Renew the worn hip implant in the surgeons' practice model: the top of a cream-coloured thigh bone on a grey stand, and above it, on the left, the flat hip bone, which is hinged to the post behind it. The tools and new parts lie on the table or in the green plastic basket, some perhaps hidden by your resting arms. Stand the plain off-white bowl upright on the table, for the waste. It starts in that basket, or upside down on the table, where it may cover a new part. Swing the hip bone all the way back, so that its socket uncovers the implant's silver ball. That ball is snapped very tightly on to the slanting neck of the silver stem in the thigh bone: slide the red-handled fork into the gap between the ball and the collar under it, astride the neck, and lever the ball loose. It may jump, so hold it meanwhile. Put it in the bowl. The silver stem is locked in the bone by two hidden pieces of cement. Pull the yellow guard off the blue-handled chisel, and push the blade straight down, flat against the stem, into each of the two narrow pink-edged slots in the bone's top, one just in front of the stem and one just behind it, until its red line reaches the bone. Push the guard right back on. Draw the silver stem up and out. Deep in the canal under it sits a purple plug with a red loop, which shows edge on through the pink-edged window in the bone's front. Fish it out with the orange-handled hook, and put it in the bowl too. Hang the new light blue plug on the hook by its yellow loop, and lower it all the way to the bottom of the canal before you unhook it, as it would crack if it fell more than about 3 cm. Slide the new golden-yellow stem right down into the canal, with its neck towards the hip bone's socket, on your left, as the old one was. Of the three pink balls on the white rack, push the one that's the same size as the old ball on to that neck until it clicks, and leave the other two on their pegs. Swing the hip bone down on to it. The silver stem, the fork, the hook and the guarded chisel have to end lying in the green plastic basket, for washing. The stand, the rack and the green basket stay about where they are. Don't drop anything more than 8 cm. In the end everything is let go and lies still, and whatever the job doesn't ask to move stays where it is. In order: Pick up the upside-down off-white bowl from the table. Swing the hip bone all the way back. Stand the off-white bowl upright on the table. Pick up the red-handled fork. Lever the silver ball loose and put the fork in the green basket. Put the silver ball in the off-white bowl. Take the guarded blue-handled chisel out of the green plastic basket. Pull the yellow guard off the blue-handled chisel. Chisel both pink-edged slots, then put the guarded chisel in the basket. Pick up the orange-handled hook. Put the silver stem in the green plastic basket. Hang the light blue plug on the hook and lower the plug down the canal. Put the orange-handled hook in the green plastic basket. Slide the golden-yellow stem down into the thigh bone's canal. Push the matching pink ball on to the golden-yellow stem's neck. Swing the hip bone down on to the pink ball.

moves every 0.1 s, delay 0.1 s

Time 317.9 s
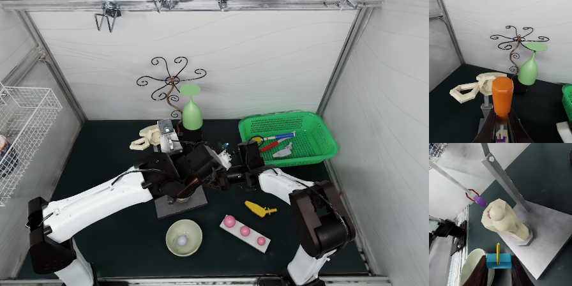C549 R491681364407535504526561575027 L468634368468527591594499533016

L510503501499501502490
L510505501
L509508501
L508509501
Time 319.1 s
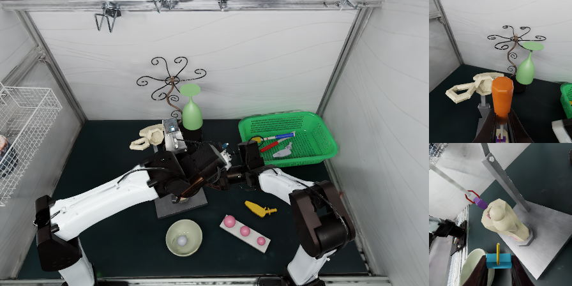C549 R491681364407535504526561575027 L470635368468527591595501533016

hold
L501500495500502499490
L501499489500503499490
L502499477500507499490
L500498468500509499490
L497498460500512498490
L496497458501513495490
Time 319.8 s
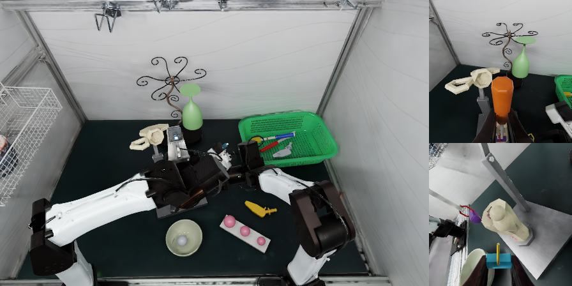C549 R491681364407535504526561575027 L473636361476528593597503525016

L496506459501514495490
L499513461501515495490
L502521465500515496490
L504525468500515498490
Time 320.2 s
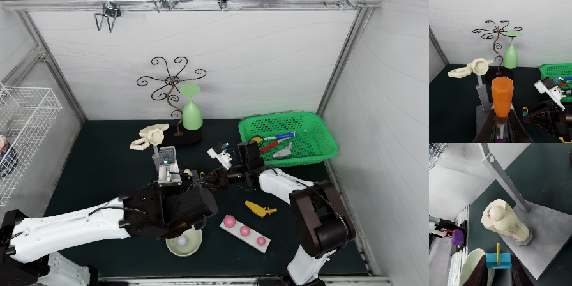C549 R491681364407535504526561575027 L473640345494527596600501506016

L504518480499510497490
L505520481499510497490
L506521480499511497490
L504520482498510498490
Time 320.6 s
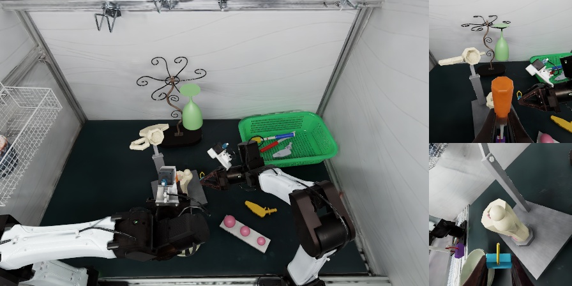C549 R491681364407535504526561575027 L475647338504527596600502495016

L504519486498508498490
L504518491498506497490
L503522491498506498490
L502515493498505498490
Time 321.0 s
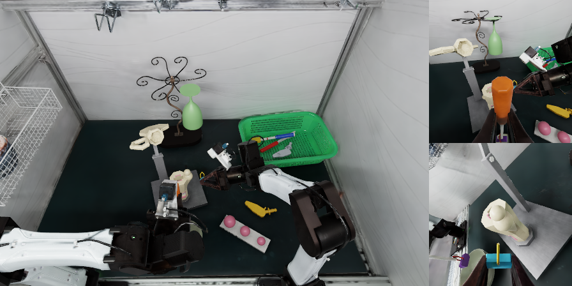C549 R491681364407535504526561575027 L475652334510527596599503489016

L502511496497504497490
L502510497497503496490
L501513498497503497490
L500514498497503498490
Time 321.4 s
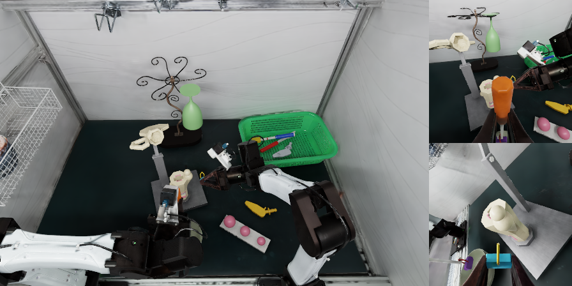C549 R491681364407535504526561575027 L476656333512527596599502487016

L501512498497503498490
L500510498498503498490
L500510498498503499490
L499510498498502499490
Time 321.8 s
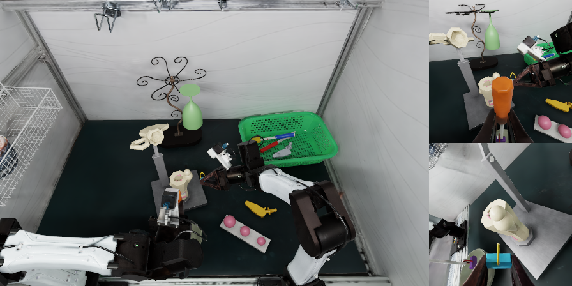C549 R491681364407535504526561575027 L476659333512527596599502487016

L500507498497502499490
L500505498497502499490
L500505498497502499490
L500505498497502499490
L500505498497502499490
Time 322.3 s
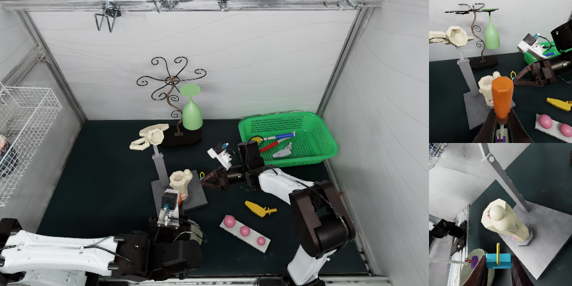C549 R491681364407535504526561575027 L476660333512527596599503487016

L499505499498502499490
L499503499
hold
hold
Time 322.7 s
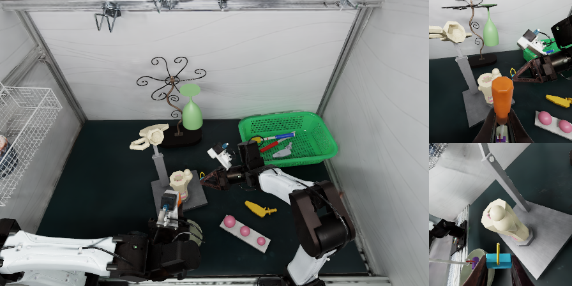C549 R491681364407535504526561575027 L476661333514529595599502485016

hold
hold
hold
hold
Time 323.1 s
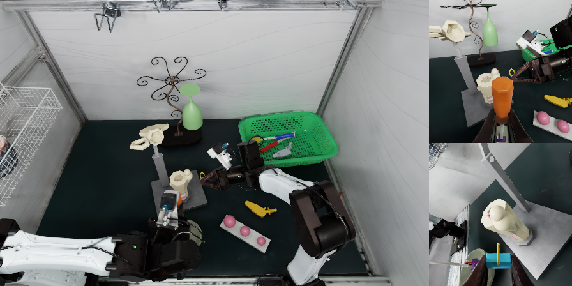C549 R491681364407535504526561575027 L476661333514529595599501485016

hold
L501504500500500498490
L502509500500499496490
L502519499500499496490
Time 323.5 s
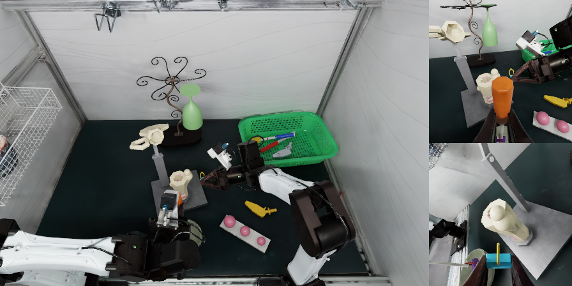C549 R491681364407535504526561575027 L476662333515529595599500485016

L502527499500499497490
L502529499
L502528499500499499490
L503523499
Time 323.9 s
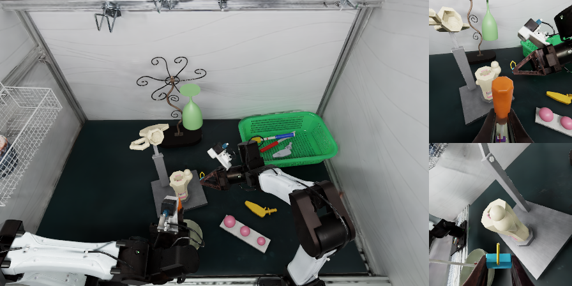C549 R491681364407535504526561575027 L475669332515529595599501484016

L503519500
L504515500500499499490
L505513500
L506511499
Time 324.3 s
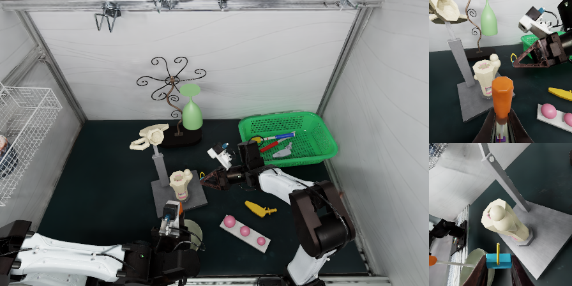C549 R491681364407535504526561575027 L476674332515529595599501484016

L507511499
L507511499
L507511499
L506509499501499501490
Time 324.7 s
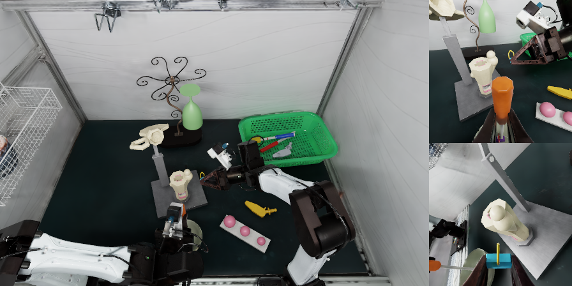C549 R491681364407535504526561575027 L478677332515529594599501484016

L506506499
L505500499501499502490
L505495499
L503487500501498503490
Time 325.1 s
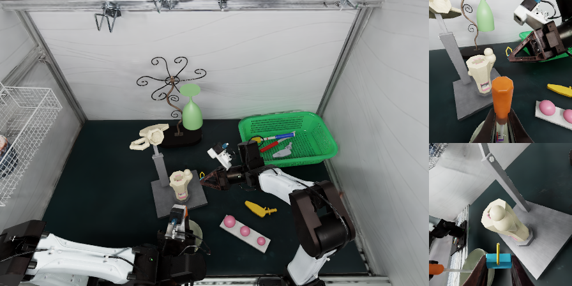C549 R491681364407535504526561575027 L479678331515529594599502484016

L500479501501498503490
L497469502501498503490
L494462503501498503490
L495460503501498499490
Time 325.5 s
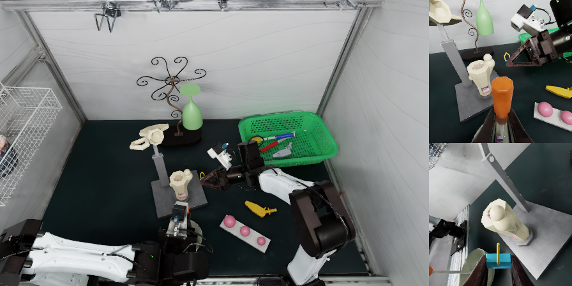C549 R491681364407535504526561575027 L480671331514530594599505484016

L497462503501498496490
L498477502501498498490
L498488502
L497494502
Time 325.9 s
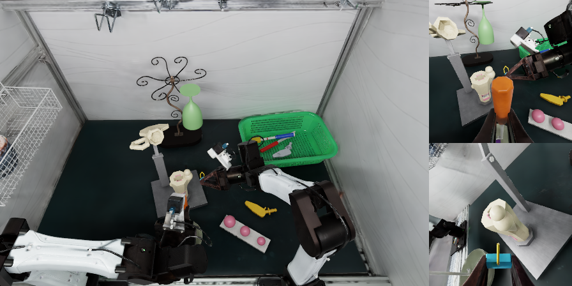C549 R491681364407535504526561575027 L480663331515529594599501484016

L498495502
L499495502
L500495502
L500496502
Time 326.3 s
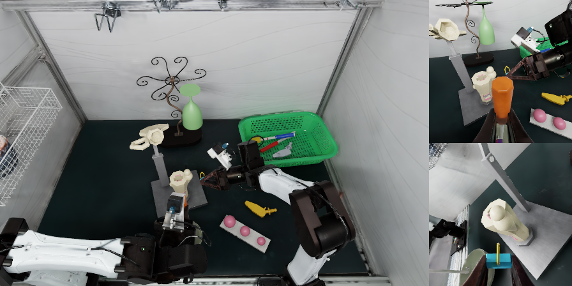C549 R491681364407535504526561575027 L479662331515530594599502484016

L499498502
hold
hold
hold
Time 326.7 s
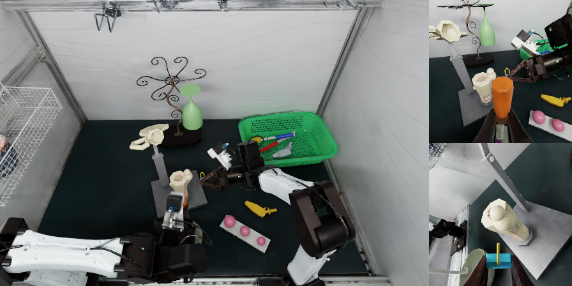C549 R491681364407535504526561575027 L479661331514529595599501485016

hold
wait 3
L501504501495503501490
L501508503491506503490
L499510506484510503490
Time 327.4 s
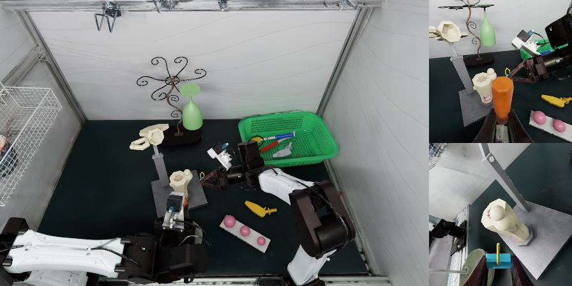C549 R491681364407535504526561575027 L479662332514529595599502485016

L496510508480514502490
R500499499 L492505507478518500490
R499499497501499500490 L491504505477521499490
R498497487504495502490 L491502501479525498490
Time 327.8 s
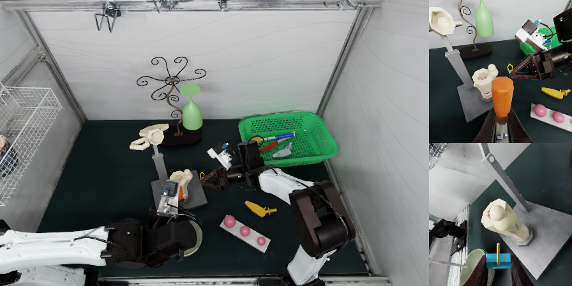C549 R491681364407535504526561575027 L474660337522546586597497477016

R496494478508492503490 L492500497481528497490
R494491464511488504490 L494497490486530495490
R491486455514485505490 L496494486490530494490
R491484458515486506490 L501496483493528495490
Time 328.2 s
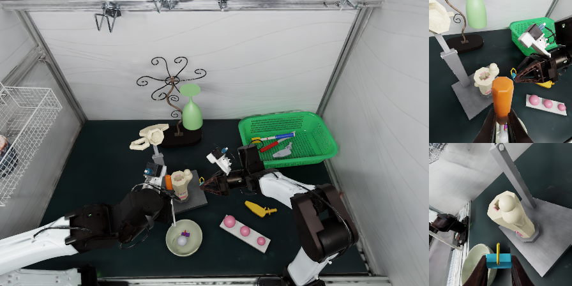C549 R491682358406535500521558578027 L468657340537554576593487465016

R491486458515486506490 L502491481496527494490
R490490457516485506490 L501488480499527493490
R491492462514486505490 L500488481500524493490
R488494461516485505490 L498482477504525492490
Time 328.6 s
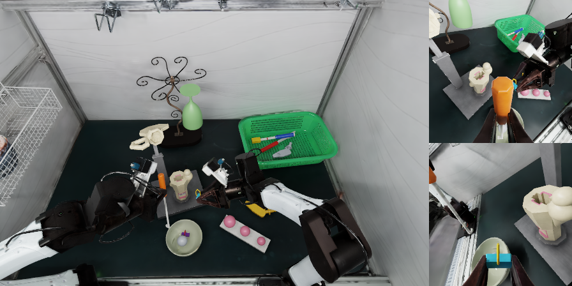C549 R488679344405531490506547588027 L463652338554553566583479449016

R485496460518484505490 L498478474507527491490
R488497469514487505490 L501484477506523493490
R484500473515487505490 L501481475508523492490
R479502477516486505490 L501479472511524492490
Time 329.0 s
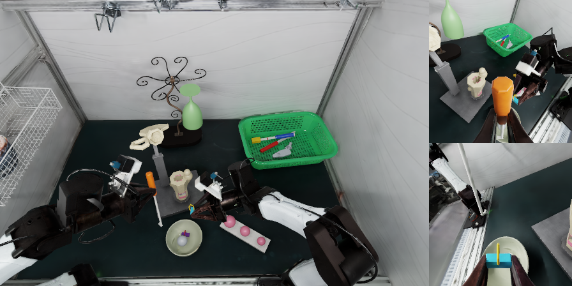C549 R484679334406530481493537593027 L459645334565545561575477437015

R469506477517483504490 L497477470514524492490
R462511482517482503490 L495475466517524492490
R457505493517484503490 L497475463518524492490
R455494499518486505490 L499477463519524493490
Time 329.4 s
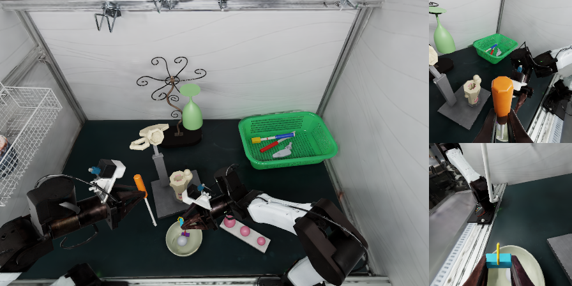C549 R474682326411530466473524593027 L454637328577531556563482424016

R465491502515490505490 L503484469515520495490
R471491500513492504490 L504487470515519496490
R476494499510493502490 L505488471515518496490
R477495498508494501490 L503488473515517496490
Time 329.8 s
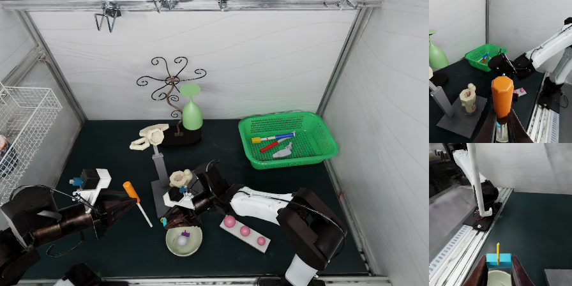C549 R463678326413529461461508592027 L453634321583523550553490416016

R481495498506495501490 L503492478514514496490
R486498498504497500490 L503497482513512496490
R491501499502498499490 L505502487510511497490
R494503500 L505502490509509497490
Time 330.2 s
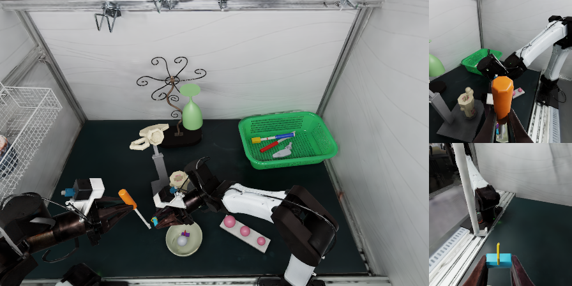C549 R458675325414529458457501590027 L452635319586519548549496413016

R496504500 L506500492508508496490
R497505500 L506499491508508496490
R497504500 L505498492507508496490
R497503501 L505498493507507497490
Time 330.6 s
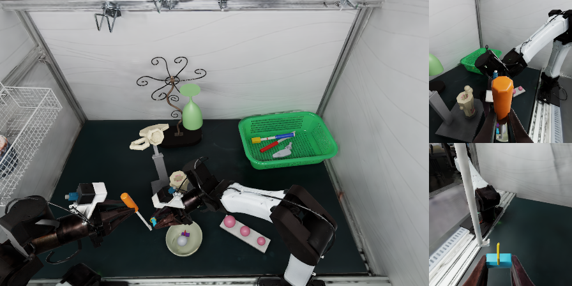C549 R458675325414530458456501590027 L452638319586518547548496413016

R498502501 L505497493506507497490
L506495491507507497490
L505493491507507497490
L505493491507507497490
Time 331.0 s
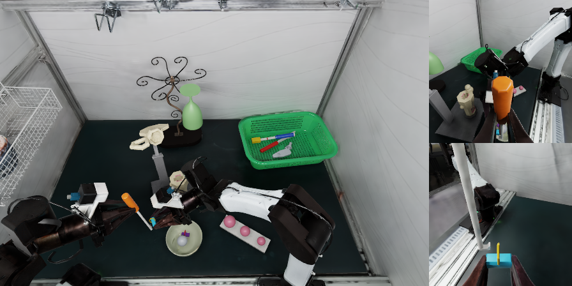C549 R457676325415530458456502590027 L452639320586518547549496413016

L505493492507507497490
L505493491506507497490
L504493492505506497490
L503494493504505498490
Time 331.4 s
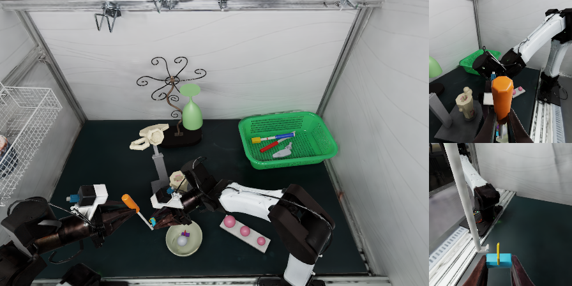C549 R457676325415531458456502590027 L452639319588516545546498411016

L502497496503503499490
L501499498
hold
hold
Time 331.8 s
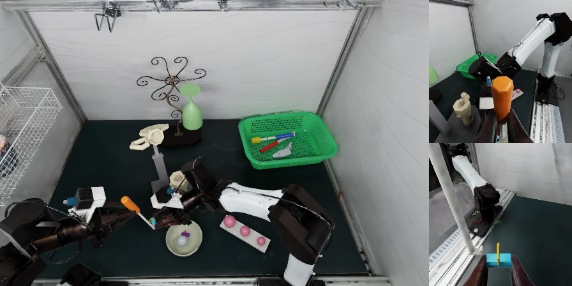C549 R457676325415531458456502590027 L453637317590513542543501410016

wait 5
R500499499
R501499498
R501497496
R502496494
R502496493
R503496494
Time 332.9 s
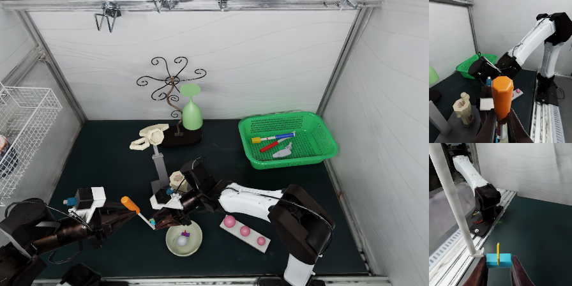C549 R457676324415531457456502590027 L453637317590513542543501409016

R505496493
R506495493
R507495491
R507493491
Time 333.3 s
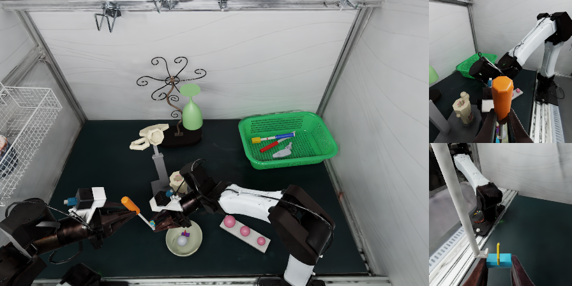C549 R457677323415531457455502589027 L453637317590514542543501409016

R507493491
R506493492
R505494494
R505494495
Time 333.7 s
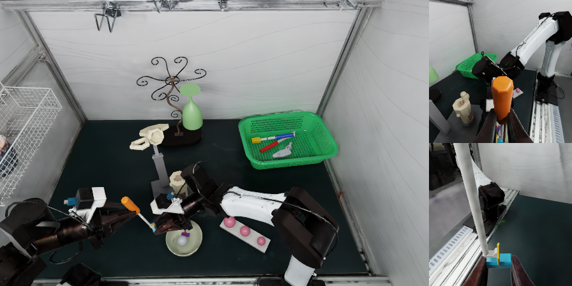C549 R458677321415532458456502590027 L453637317590514542543500409016

R505496497501501502490
R506498498
R506499498
R506499498
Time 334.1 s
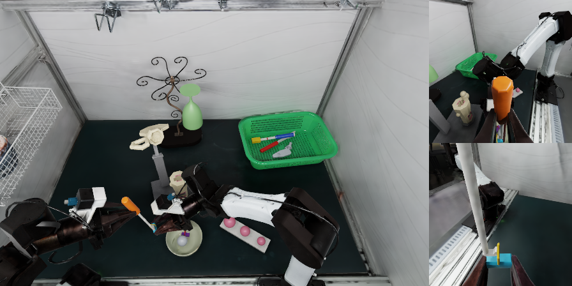C549 R458677321415531458456501590027 L453638317590514542543500409016

R506499498
R506498498
R506498498
R506498498
